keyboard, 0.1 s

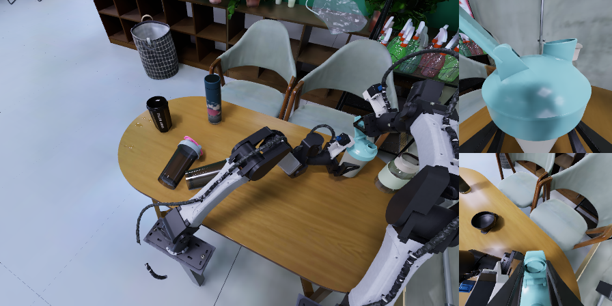R 439 509 540, -20 69 70, 95 -5 32, 34. L 444 635 492, 100 4 3, 3 -1 -100, 79. Camera 714, 0 78 63, 100 0 0

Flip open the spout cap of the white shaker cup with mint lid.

R> x3 L> x33
